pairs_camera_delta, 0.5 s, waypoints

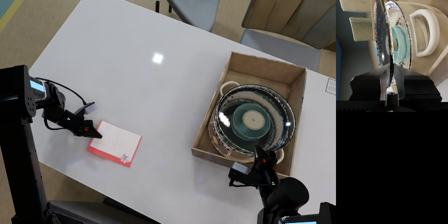R 264 110 747, -2 -71 71, 2 71 71, 6. L -255 88 917, 68 49 54, -64 4 77, 24. Camera 919, 0 -34 -94

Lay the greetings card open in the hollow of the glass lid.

R: position x=-2 y=+12 z=-3 rotation rx=-4.6 ry=-0.2 rz=-0.6 grip=+15 | L: position x=+23 y=-7 z=-41 rotation rx=-5.7 ry=+14.6 rz=-5.7 grip=-21
